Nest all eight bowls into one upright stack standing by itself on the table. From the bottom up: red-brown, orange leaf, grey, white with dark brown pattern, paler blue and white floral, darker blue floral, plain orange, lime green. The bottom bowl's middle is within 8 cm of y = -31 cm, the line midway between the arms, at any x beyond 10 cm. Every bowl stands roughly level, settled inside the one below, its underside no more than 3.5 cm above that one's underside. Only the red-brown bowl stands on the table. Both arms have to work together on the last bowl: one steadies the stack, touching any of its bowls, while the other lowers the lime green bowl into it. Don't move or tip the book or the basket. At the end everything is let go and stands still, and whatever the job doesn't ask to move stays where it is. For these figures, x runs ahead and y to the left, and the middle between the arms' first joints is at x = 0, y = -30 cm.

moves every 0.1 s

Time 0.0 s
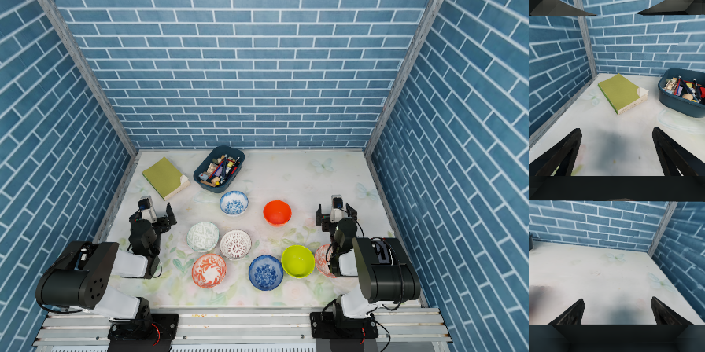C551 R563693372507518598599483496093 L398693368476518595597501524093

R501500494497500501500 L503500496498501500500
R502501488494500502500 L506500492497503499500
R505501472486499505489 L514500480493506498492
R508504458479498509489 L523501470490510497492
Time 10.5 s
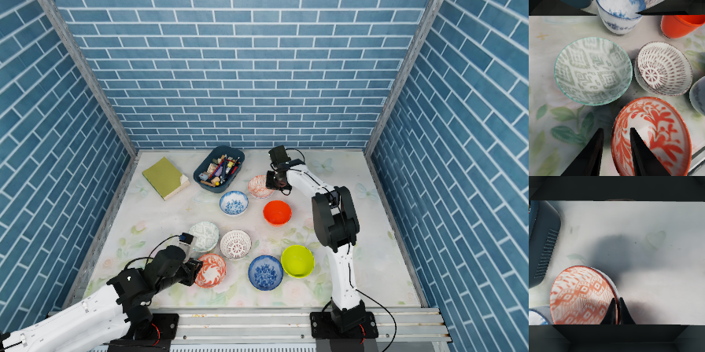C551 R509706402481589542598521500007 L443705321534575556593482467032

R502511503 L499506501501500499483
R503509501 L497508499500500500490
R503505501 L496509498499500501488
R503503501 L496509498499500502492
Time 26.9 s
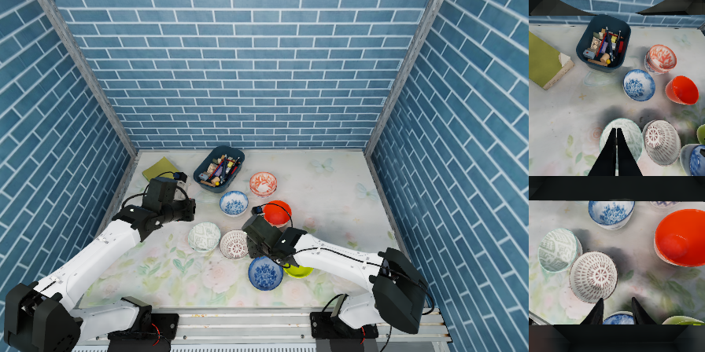C551 R491694335467582547592517535039 L439677359526573563596481482006

L491511484502499499510
L486522475502498500500
L481533465502497500519
L478536462503497499515
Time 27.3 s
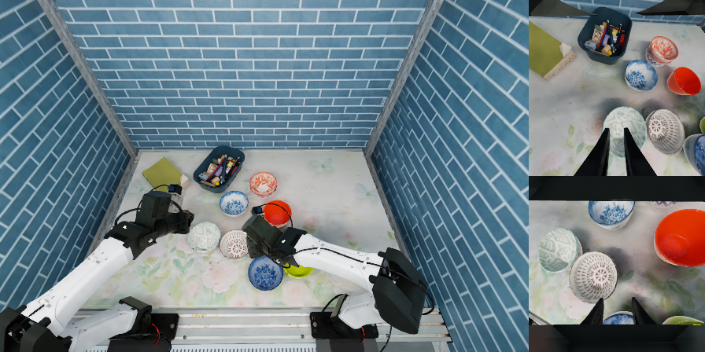C551 R491694335467582547592517535039 L436681351527572564596481481019

L478532466504497499518
L479528471504496499510
L486520482503497500509
L490517488
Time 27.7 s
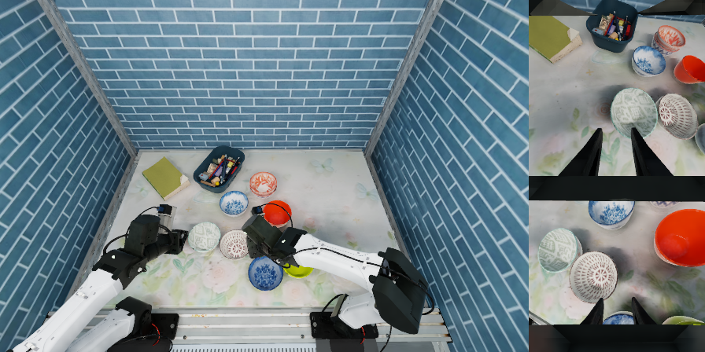C551 R491694335467582547592517535039 L430689340526569568597481483039

L493512495
L494511498
L496509499
L497510499
L497510499
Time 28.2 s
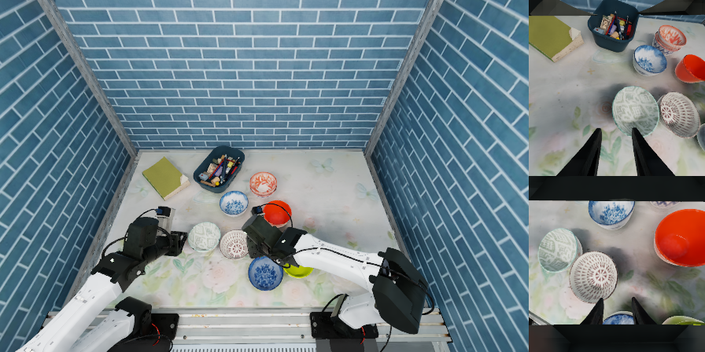C551 R491694335467582547592517535039 L429690339525569568597481483040

L497510499
L497507500
L498503501
L499500502
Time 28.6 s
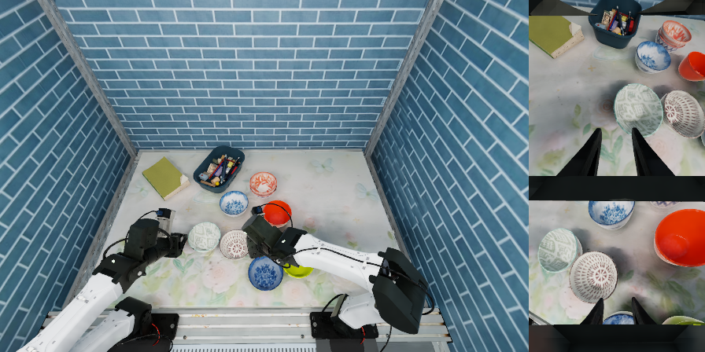C551 R491694335467582547592517535039 L429692338525569568597481484040

hold
hold
hold
hold
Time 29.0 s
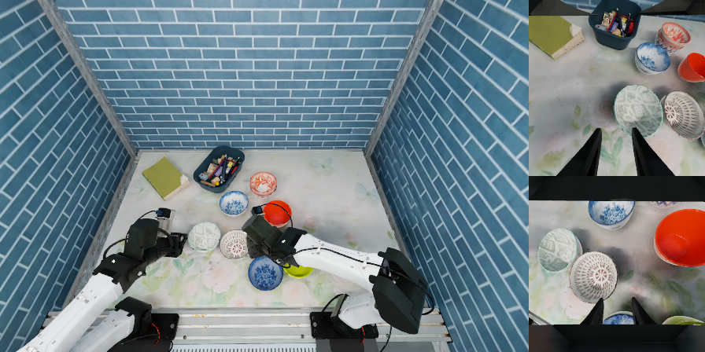C551 R491694335467582547592517535039 L429692339525569568597481484040

hold
L501503503
L502504506
L504508516
L507513524
L508519528
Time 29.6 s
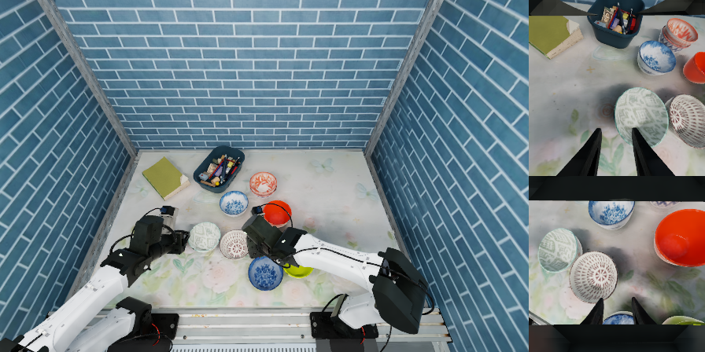C551 R491694335467582547592517535039 L430696343524571566597481485040

L508520528503500498500
L507518523504500498500
L507513520506500498500
L507508516506501498500
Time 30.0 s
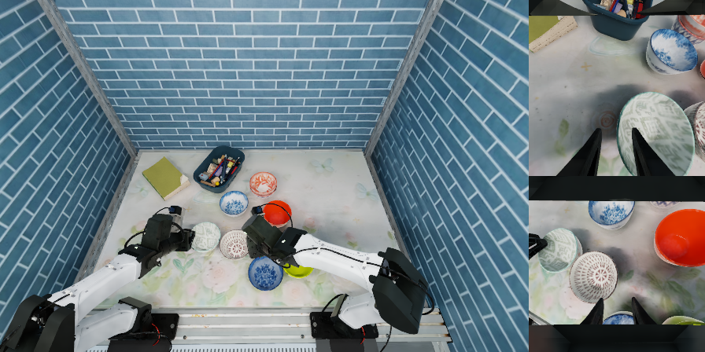C551 R491694335467582547592517535039 L431705348523573565597482486040

L506506512505501498500
L505501509505501498488
L504498507504501498488
L503497504502501499483
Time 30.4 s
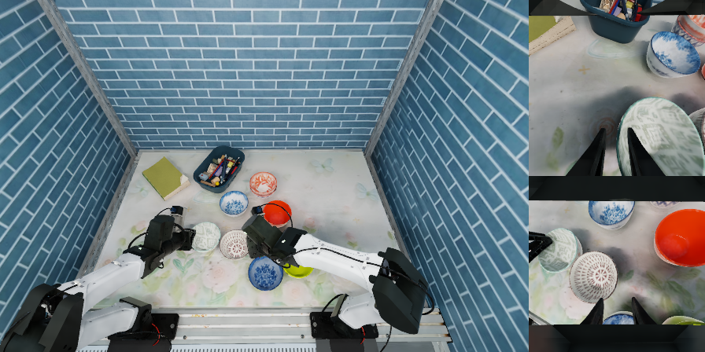C551 R491694335467582547592517535039 L432707350524570567597481485027

L503498503501501499489
L502499501500501500487
L502499501500501500493
L502500501500500500485
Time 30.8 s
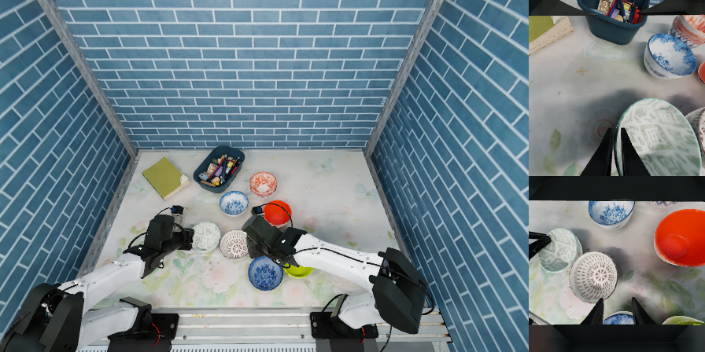C551 R491694335467582547592517535039 L432707350526569568597480484012

L501500501500500500489
L499501501500500501492
L499501500499500501493
L499501500499500501493
hold
L499496500
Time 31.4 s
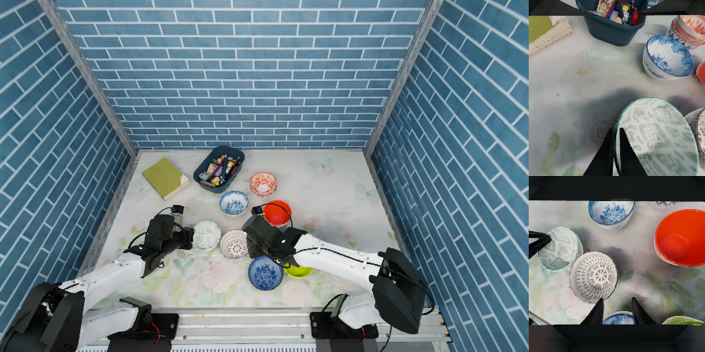C551 R491694335467582547592517535039 L433707351526569568596479483009

L499491499
L499477499
L499462499
L502441502
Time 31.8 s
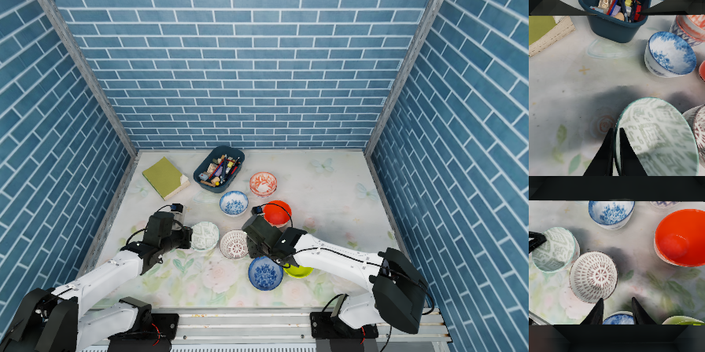C551 R491694335467582547592517535039 L431703350524573565597482485009

L506425507504500498493
L516425515504500498493
L523434519
L537454528
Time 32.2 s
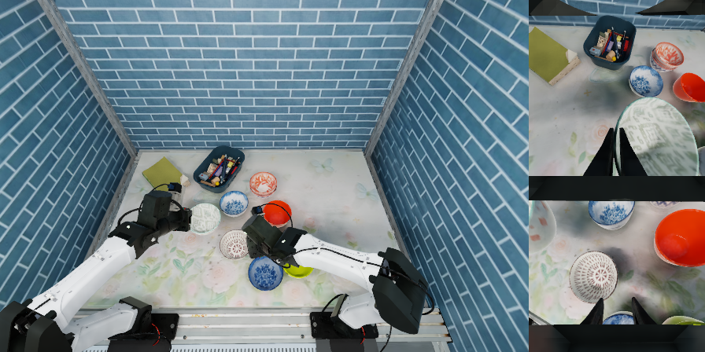C551 R491694335467582547592517535039 L437681356524570567597483482009

L544470537498499497493
L550479544499498497493
L552479549502497496493
L552475551505496495493
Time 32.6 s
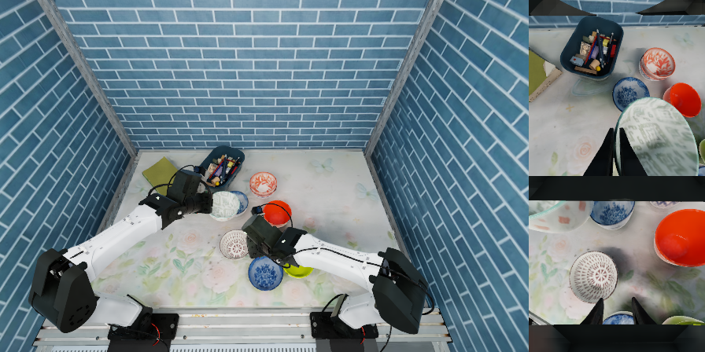C551 R491694335467582547592517535039 L453679369523575562597485481009

L551472551506496494493
L547474548506496494493
L545478545505496494493
L541485539505497495493
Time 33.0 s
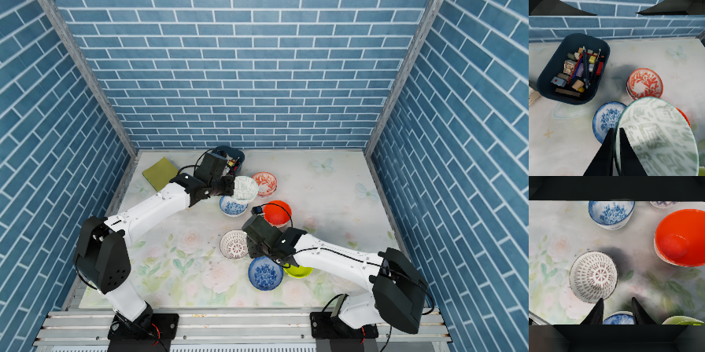C551 R491694335467582547592517535039 L466677383523573564597485482009

L539490536504497495493
L535493531504497495493
L533493530504497495493
L526490524504498495493
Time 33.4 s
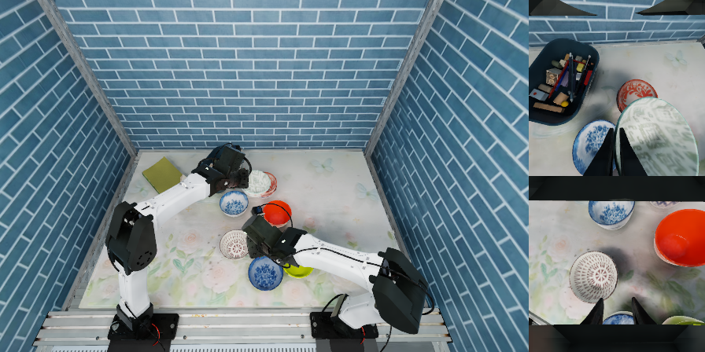C551 R491694335467582547592517535039 L479681394523574564597485483009

L520487518504498495493
L512484511504498495493
L509482507504498495493
L508481505505498495493
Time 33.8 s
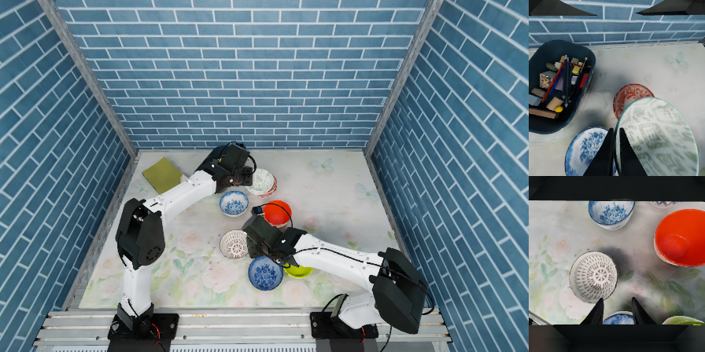C551 R491694335467582547592517535039 L481682396522574564597485483009

L508482504505499495493
L508483504504499495493
L508483505504499494493
L507483505504499495493
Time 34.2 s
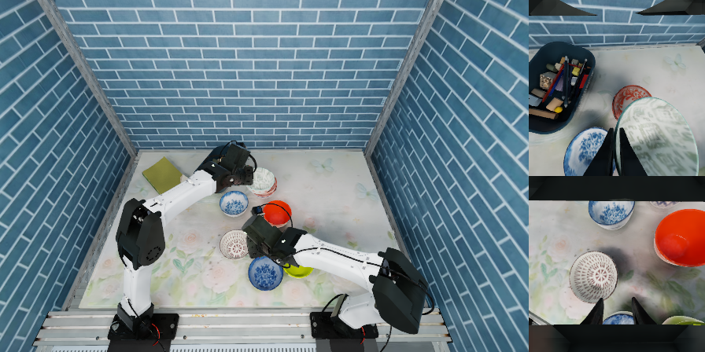C551 R491694335467582547592517535039 L481680396523573565597484484009

L506487504504499496493
L504491503503500497493
L502494502502500498493
L500496501
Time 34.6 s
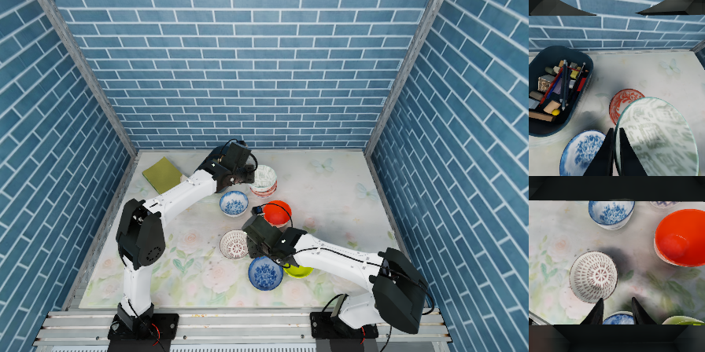C551 R491694335467582547592517535039 L483678397524571566597482484009

L500496501
L499497500
L499497500
L499498500
L499498500
L499498500
L499498499
L500498499
L500498499
hold
L500498499
R496503504 L501499504
R493506508 L501499508
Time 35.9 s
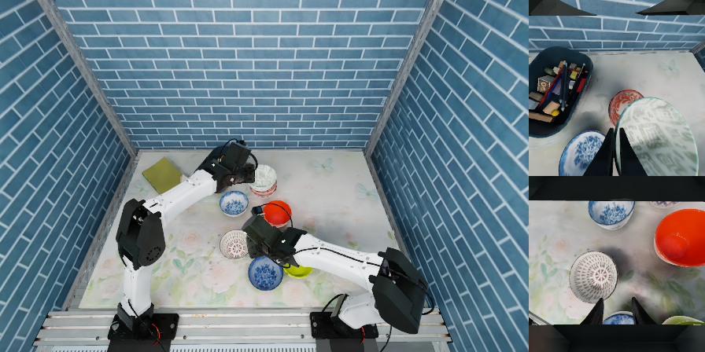C551 R491694335467582546592517535039 L483677397525570567597481484009

R486514517 L503504520501500498493
R479520525 L504512530
R479525525 L503533532499500499493
R482527520502499503500 L501553528497500501493
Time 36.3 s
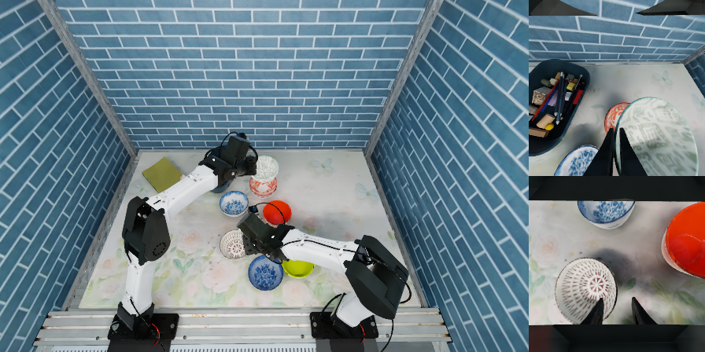C551 R488703340470584545593515533039 L485675405528566570596477484009

R486520513503498503500 L500559516496501502493
R490518509503498503500 L501556508496501502493
R495514505502498501489 L501548503497501502493
R498511503501499500489 L501541504
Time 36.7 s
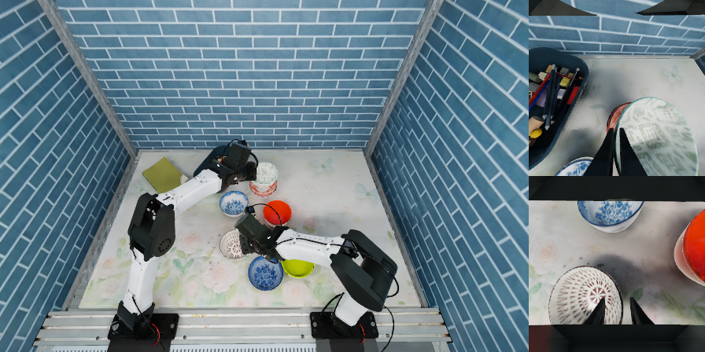C551 R484706343468582547592517534032 L485686407528568568596477484009

R500508502500499500483 L500536504
R501507501500499500489 L500536503
R502508500500499499487 L499534502497501503493
R502509499499499499492 L498532501497501503493
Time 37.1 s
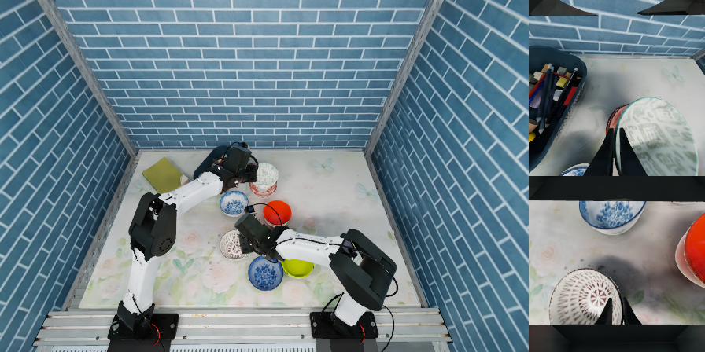C551 R484707343467582547592517534014 L485688408528566569596476484009

R502508499499499499485 L498529501496501503493
R501506499499499499489 L498527500496500503493
R500502499500499500495 L497525500496500503515
R501503499500500500495 L497523500496500503515
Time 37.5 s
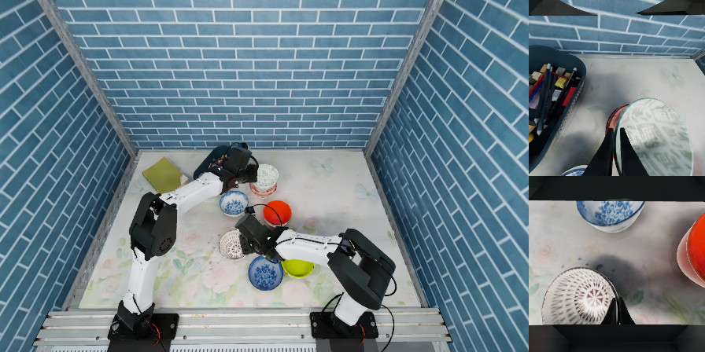C551 R484708343467582547592517535006 L486689408529566570596476483010

R501503499500500500495 L497521500496500503530
R501502499 L496522498494500504518
R502502499 L495523497494500505510
R502502498 L495523497494500505500
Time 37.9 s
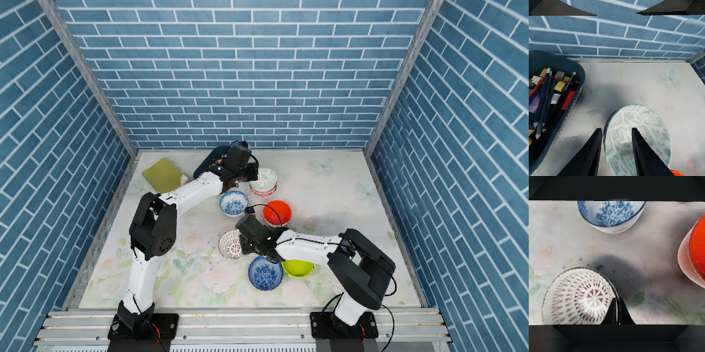C551 R484708344466581547592518535006 L486687409530564571595475483040

R502502498 L494527496493500505500
R502502499 L494527496493500505500
R502502499 L494527496493500505500
R502502498 L494527496493500505500
R502502499 L494527496493500505500
R502502499 L495525497494500505500
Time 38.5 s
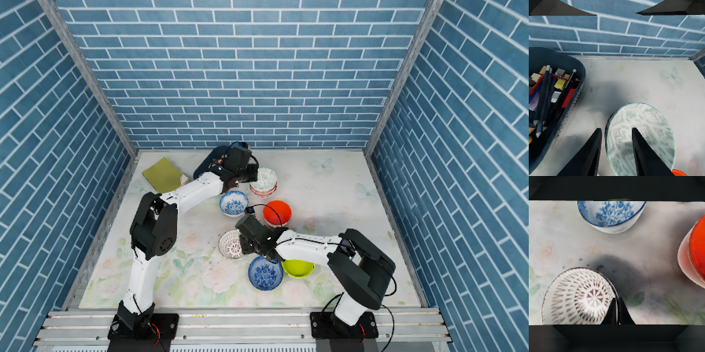C551 R484708344466581547592518535006 L486690408529566569596476483040

R502502499 L496520497495500504500
R502502499 L498511498498500502500
R502502499
R502502499 L500497501
